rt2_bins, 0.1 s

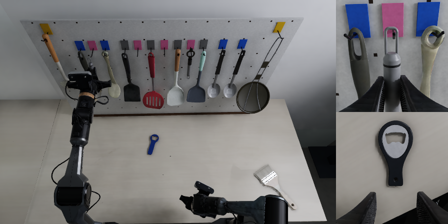R 88 -130 71, 13 -7 -99, -51 -86 -1, 44. L 544 293 480, 100 1 -4, 1 -100 -1, 16. Camera -115 23 1181, 54 -3 -84, -4 -100 1

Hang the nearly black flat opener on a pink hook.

0 128 128 124 127 128 128 140 131 128 128 133 128 128 255
